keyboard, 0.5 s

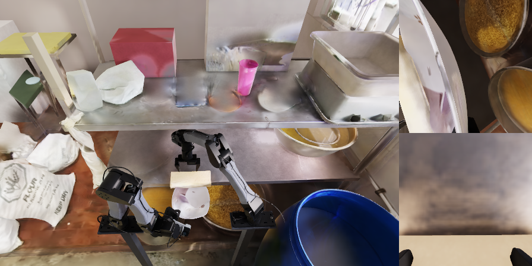R -64 1004 713, 1 95 -31, 100 0 3, 92. L -106 1043 486, 45 57 68, -37 82 -45, 5. Camera 1036, 0 70 71, 100 0 0

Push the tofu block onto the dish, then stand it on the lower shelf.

R> s7 L> r3 w1 i2 l1 x5
